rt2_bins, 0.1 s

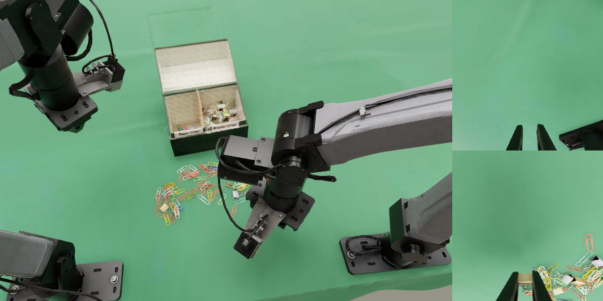R 75 -83 49, 0 -1 -100, 67 74 -1, 16. L 243 274 174, 18 17 -97, -72 -65 -25, 17. Camera -151 33 622, 56 -6 -82, -10 -99 0

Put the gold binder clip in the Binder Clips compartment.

0 133 130 135 127 127 123 224 128 128 128 128 128 128 211
